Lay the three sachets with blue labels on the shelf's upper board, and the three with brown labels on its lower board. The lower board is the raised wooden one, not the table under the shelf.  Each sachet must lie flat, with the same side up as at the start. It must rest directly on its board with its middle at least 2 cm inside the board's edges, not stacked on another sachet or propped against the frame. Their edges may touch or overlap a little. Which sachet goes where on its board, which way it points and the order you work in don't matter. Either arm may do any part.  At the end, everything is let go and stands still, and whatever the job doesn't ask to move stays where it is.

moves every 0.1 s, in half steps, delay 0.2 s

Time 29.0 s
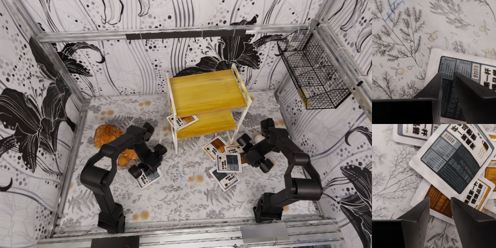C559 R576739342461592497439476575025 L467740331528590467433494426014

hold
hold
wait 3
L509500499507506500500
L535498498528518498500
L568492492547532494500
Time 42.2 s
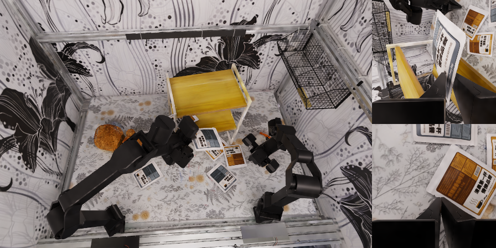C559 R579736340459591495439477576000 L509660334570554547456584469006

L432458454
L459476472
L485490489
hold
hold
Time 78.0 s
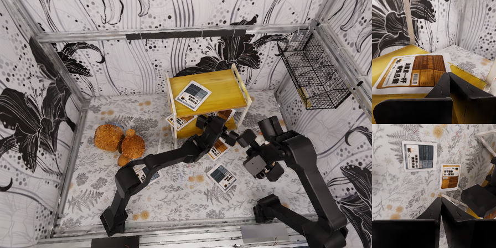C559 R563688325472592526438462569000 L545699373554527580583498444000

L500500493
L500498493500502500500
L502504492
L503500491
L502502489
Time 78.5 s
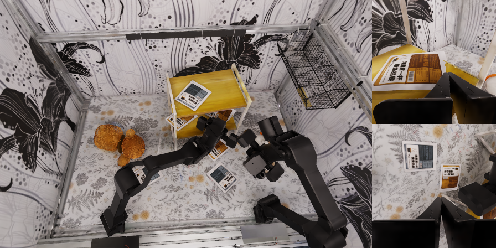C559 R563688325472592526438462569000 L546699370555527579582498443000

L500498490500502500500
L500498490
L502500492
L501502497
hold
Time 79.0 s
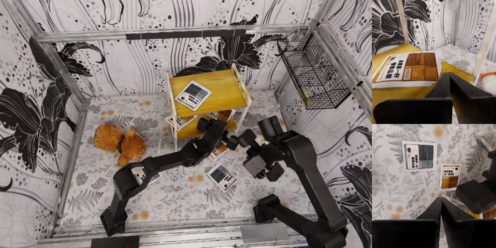C559 R563688325472592526438462569000 L546699368556527578581498442000

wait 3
L500500500501502502500
L501500497505504507500
L501500497508508512500
L501504494511512519500
L502506492515516526500
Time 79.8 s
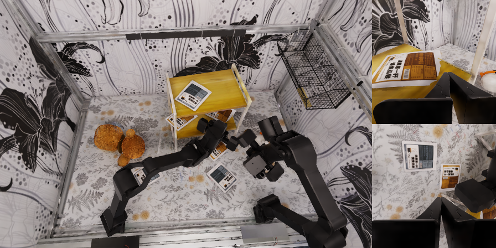C559 R563688325472592526438462569000 L546699368557527577580502440000

L503506491519518531500
L502506489523520533500
L502506489524524535500
L501506487526526538500
L501506487529526538500
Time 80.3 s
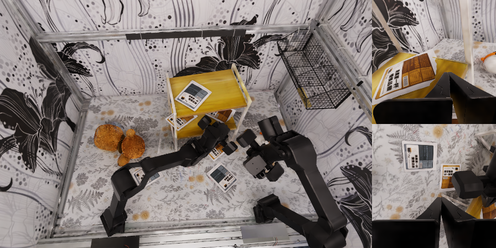C559 R563688325472592526438462569000 L547699366562530573567528431000

L503506486529528538500
L501508484530528537500
L501506484530528537500
L500506486531528535500
L501502484529528531500
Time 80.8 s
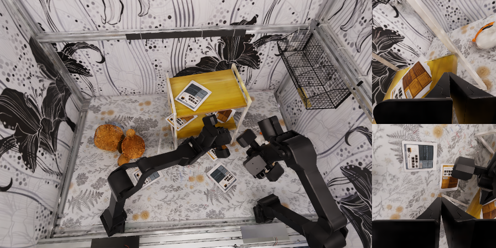C559 R563688325472592526438462569000 L547699364568535564535562430000

L500506486526526528500
L500506486524524525500
L500504490522520521500
L500504490517516518500
L498502494512512511500
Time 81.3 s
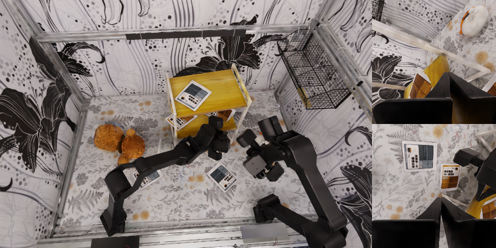C559 R563688325472592526438462569000 L547699361573538556502582442000

L499502496507508507500
hold
hold
hold
hold
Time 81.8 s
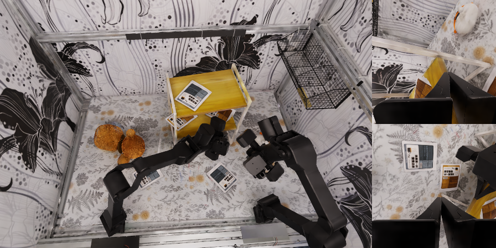C559 R563688325472592526438462569000 L547700360575540553491585449000

hold
L499510498502502503500
L489536498505508514500
L479574490505516528500
L467604487507522539500
L459618480508528543500
L453618477508530543500
L454606471504530538500
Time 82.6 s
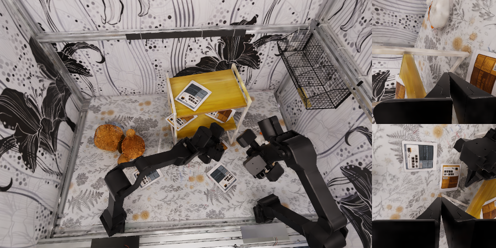C559 R563688325472592526438462569000 L543714357572552546469584455000

L460584474503524529500
L473552482500516517500
L487522492500506507500
L498506497
hold
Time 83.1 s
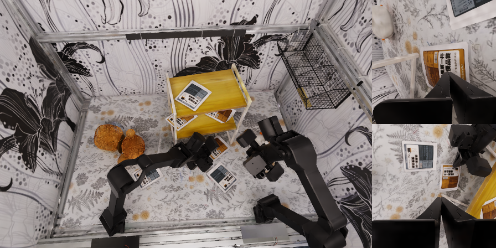C559 R563688325472592526438462569000 L534733352565568534441574467000

hold
hold
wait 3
L502508499500502500540
L499516503500502500540
L499520503500502500540
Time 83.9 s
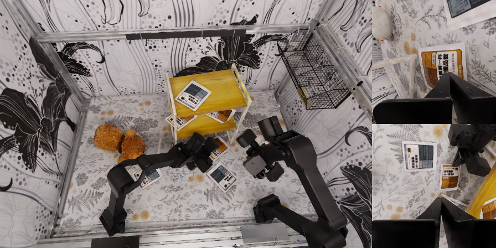C559 R563688325472592526438462569000 L534733352565568534441573467004

L500514500498502501527
L501508502498500501509
L504506502
L507506503
L507504503
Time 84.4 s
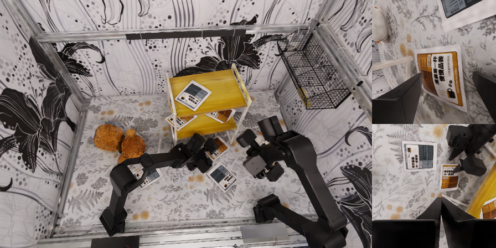C559 R563688325472592526438462569000 L534737352565568532440573467058

L508502504
L509500506
L509502506
L508500504
L508502502
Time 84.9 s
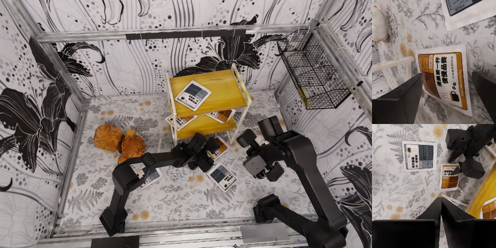C559 R563688325472592526438462569000 L536737353565568533440573468057

L508502504
L509502503
L509502503
L508502504
L507502503
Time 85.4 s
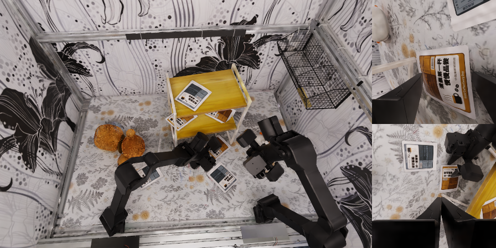C559 R563688325472592526438462569000 L538737354565568533440573468057

L508500504
L509502503
L508502504
L504502502
hold
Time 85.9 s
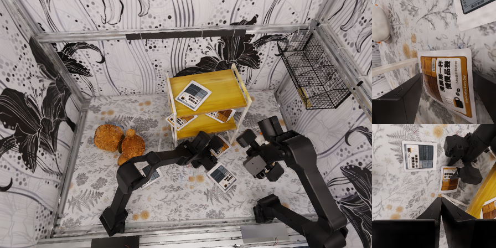C559 R563688325472592526438462569000 L540737355565568533440573468057

hold
hold
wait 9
L496500498500500500460
L493502497500500500460
L495498496502500499460
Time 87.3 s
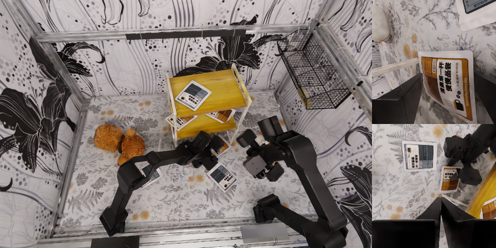C559 R563687325472592526438462569000 L540738355565569532440573467042

L497492499502500499479
L496494498500500500492
L493494497500500500492
L493488497502500499493
L493478497
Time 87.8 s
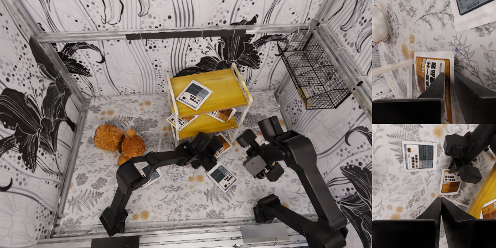C559 R563687325472592526438462569000 L539738354565568533440573467008

L493470497504500492493
L493468497507500485494
L492466498509500482494
L496472498507502485495
L496472498507502485496
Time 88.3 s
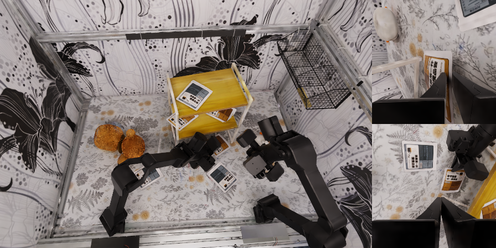C559 R563687325472592526438462569000 L538733353569563535444577470005

L493468497510500483497
L493464497511500480498
L496470498507500485498
L497484499503500493499
L500488500
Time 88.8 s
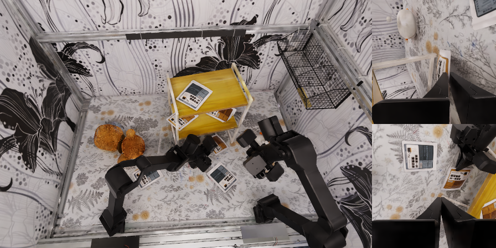C559 R563687325472592526438462569000 L536726353577551538455586475002

L500496500
L501494502
L501492502
L500496500
hold
hold
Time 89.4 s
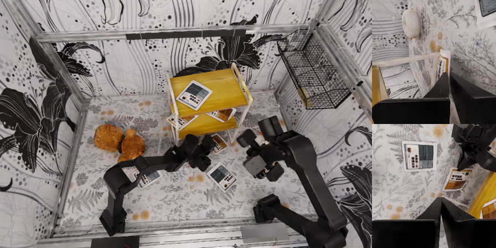C559 R563687325472592526438462569000 L536725353578549539457587476001

hold
L504484488502502496499
L507442464506508491499
L511398427511514485499
L506372403514518478499
L496372396515520475499
L486392410512516479499
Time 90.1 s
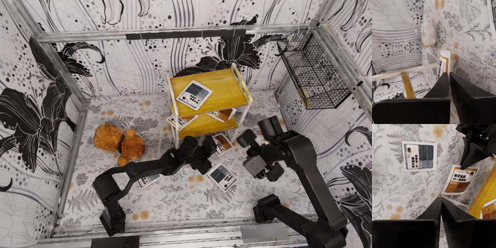C559 R563687325472592526438462569000 L538710344584541536463591484001

L487432439508512487499
L493474476504504495499
L498496497
hold
hold
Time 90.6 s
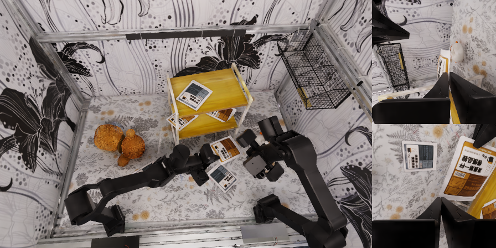C559 R563687325472592526438462569000 L536691328592527529474596494001

hold
L487508541497484499499
L446520629494448495499
L400528693492418488499
L400524661495428489499
L447512575498464494499
L489502515499494498499
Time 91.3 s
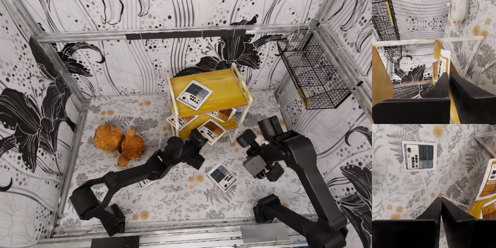C559 R563687325472592526438462569000 L520696357572524565485597481001

hold
hold
hold
hold
L504504502492500510523
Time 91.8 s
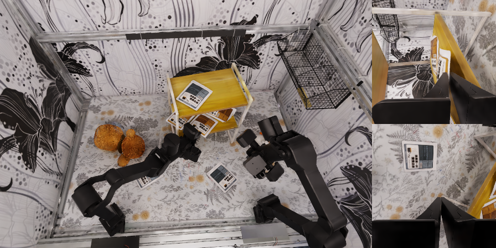C559 R563687325472592526438462569000 L519696359571524567485597481001

L503508505485498517523
L505510504480500521518
L505508504480500521500
L498504497487500513500
L490502490496500505500
L487500487
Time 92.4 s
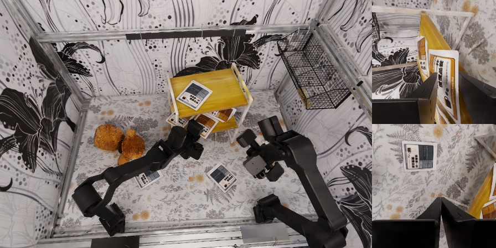C559 R563687325472592526438462569000 L519698359565544562471590467024

L488500489
L489500491
L492498491
L492498491
L493500493
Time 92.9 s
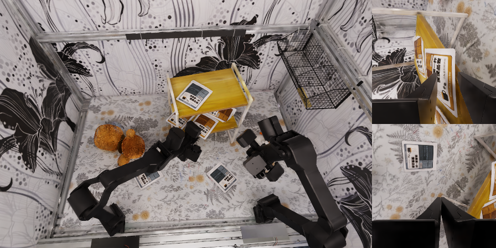C559 R563687325472592526438462569000 L517698357565543562471590468024

L494498492
L494500492
L490492490
L484486487
L488486489
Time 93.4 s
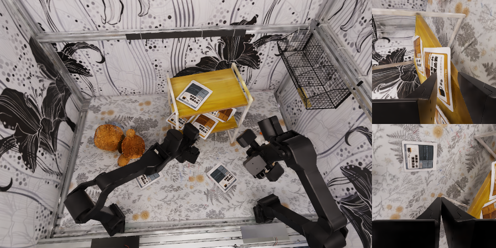C559 R563687325472592526438462569000 L515698355565543562471590468024

L493494497
hold
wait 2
L485530489494498509500
L448594463479492529500
L412642439468488546500
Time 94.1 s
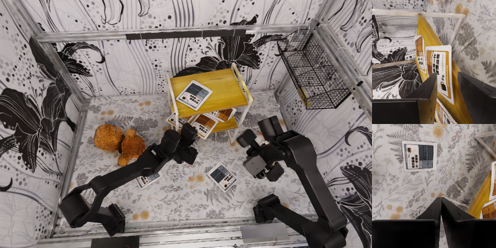C559 R563688325472592526438462569000 L513696353565544562470590467024

L417622443475490541500
L459556472489496520500
L493510493
hold
hold
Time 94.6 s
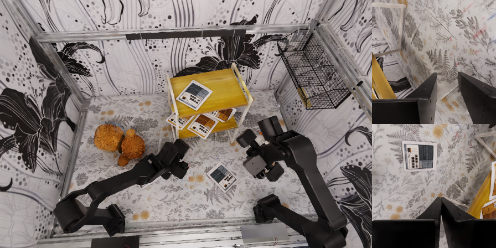C559 R563688325472592526438462569000 L499718344547568557452573452024

hold
L475508503497494502500
L409530502487480509500
L336556491473462514500
L298576467464450515500
L304584438462448512500
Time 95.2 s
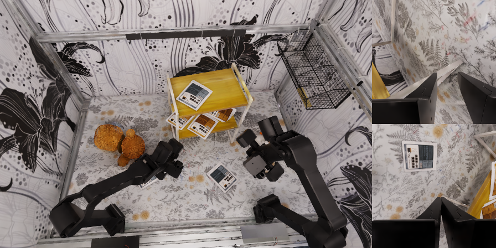C559 R563688325472592526438462569000 L482723344536575556455566440024

L344574425467454508500
L404548442476468504500
L463520474490486500500
L494502495
hold
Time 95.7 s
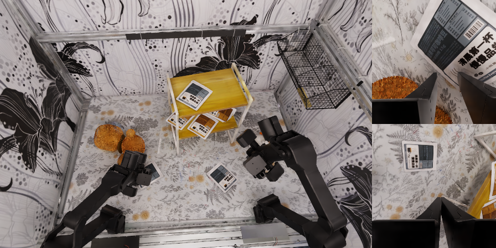C559 R563688325472592526438462569000 L449737330514588545476547415024

hold
hold
hold
L498512501499500503477
L498524501499500503477
L498520501501500502491
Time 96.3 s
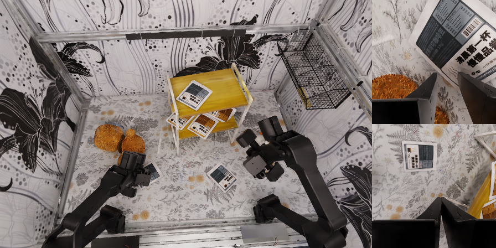C559 R563688325472592526438462569000 L449737330514588545476547415016

L498510501
L500504500
L499506498
L501508497
L512508492
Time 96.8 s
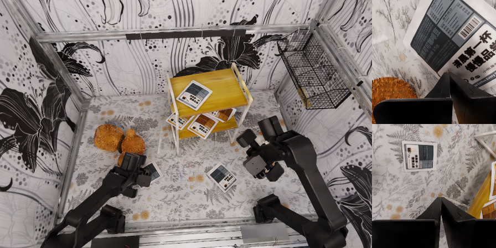C559 R563688325472592526438462569000 L449740331514588546476548415000

L521506485497496499500
L527504484497494499500
L527504484497494499500
L526502485498494501500
L523502484
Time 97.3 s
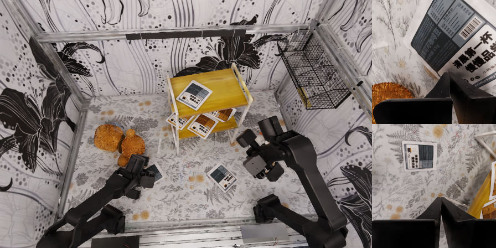C559 R563688325472592526438462569000 L453741329512588547479548415000

L523502484498496501500
L524504486500494500500
L526504485500492500500
L526502485499494498500
L526502485497496499500
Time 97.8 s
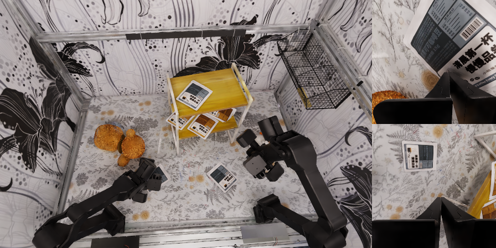C559 R563688325472592526438462569000 L459741326509588547482548414000

L523502487498496501500
L513502491
L512502492500496500500
L515502490
L516502489498496501500
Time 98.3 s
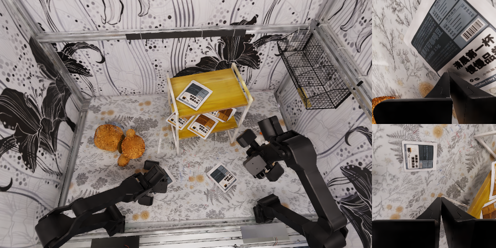C559 R563688325472592526438462569000 L464741323508588548485548414000

L513502491
L514502493500496500500
L513502494
L510502490
L509502492497498499500
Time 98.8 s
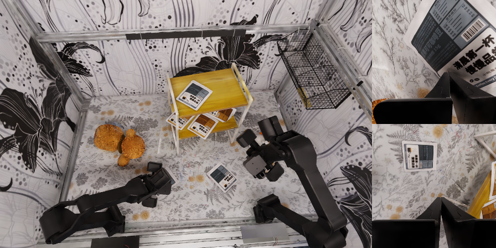C559 R563688325472592526438462569000 L467741321506587548488549414000

L508502494
L508502494
L510502493500498500500
L508502494
L508502494
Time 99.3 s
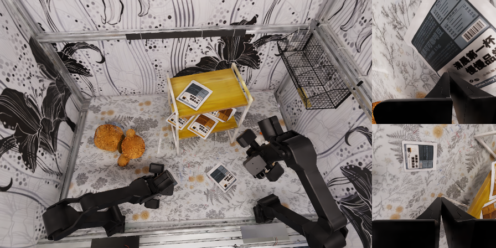C559 R563688325472592526438462569000 L470741319506587548489549413000

L508502494
L505492497
L501484497
L500488500
L500496500
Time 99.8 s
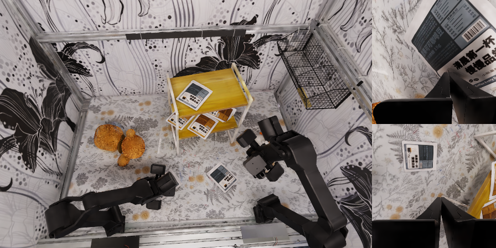C559 R563688325472592526438462569000 L471740319505588548490548413000

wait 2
L500500500498500501500
L501502502493506507500
L500502507486512512500
L498502508479518515500
L497502509471524515500
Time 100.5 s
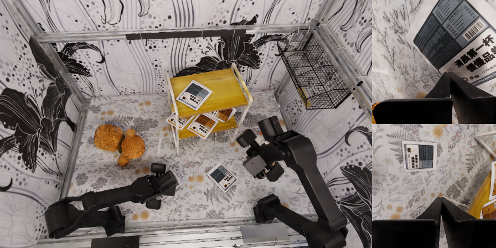C559 R563688325472592526438462569000 L471740319503590544485544411000

L498502511467528513500
L497500514465528509500
L497498514467528505500
L497496514468526500500
L497496514471524496500
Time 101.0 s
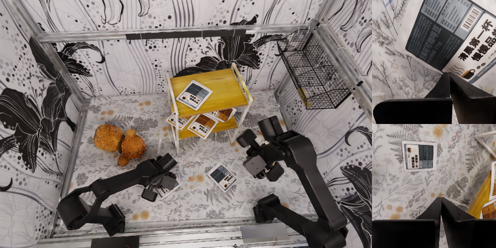C559 R563688325472592526438462569000 L471740323501599517462516409000

L499494513477520494500
L501494512483516492500
L500496507489510495500
L500498500494504499500
hold
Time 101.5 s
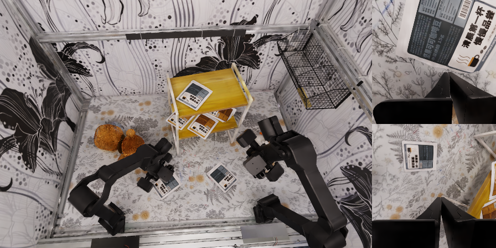C559 R563688325472592526438462569000 L471740326506600498449502414000

hold
hold
hold
L499500503496502498500
L498502504489508495500
L496502505482516491500
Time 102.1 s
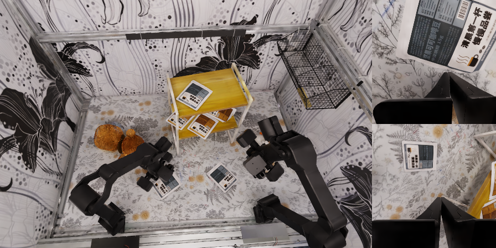C559 R563688325472592526438462569000 L471740326506600496448500414000

L497500509477520487500
L496498512472520480500
L496496515474520477500
L495494518477516474500
L497494517484512477500
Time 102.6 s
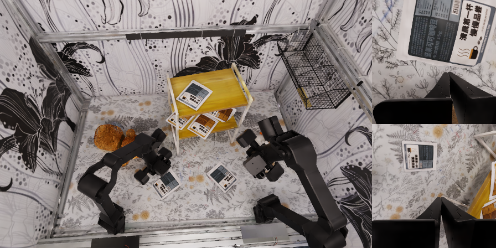C559 R563688325472592526438462569000 L470740328516596477437492423000

L498494511490508485500
L499496506495504493500
hold
hold
hold
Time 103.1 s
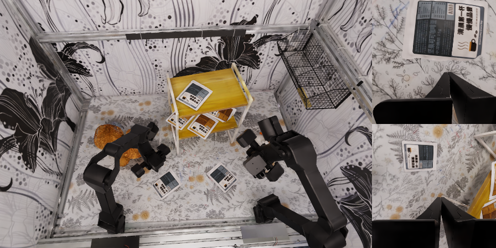C559 R563688325472592526438462569000 L470740331526590466430493429000

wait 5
R499500503
R492504510502498499500
R484510519504498499500
R473518528504498499500
R466524535504496499500
R455528541507494500500
R445534543510494500500
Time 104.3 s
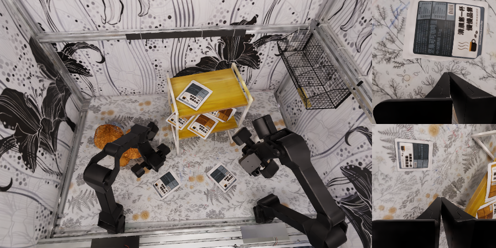C559 R558690330472592528436460566000 L470740331526590466430493429000

R435538540511494502500
R427544538511494502500
R418548532511494505500
R409552524512494506500
R404554512512492506500
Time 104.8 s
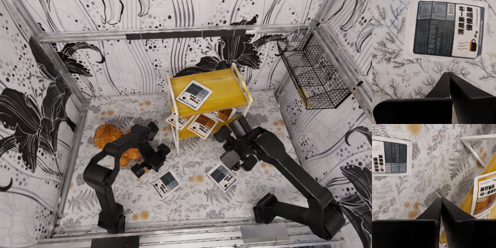C559 R543699339468589534433454558000 L470740331526590466430493429000

R402556502513492508500
R404558491512492511500
R405558478511492512500
R407556467509492513500
R414554457509492516500
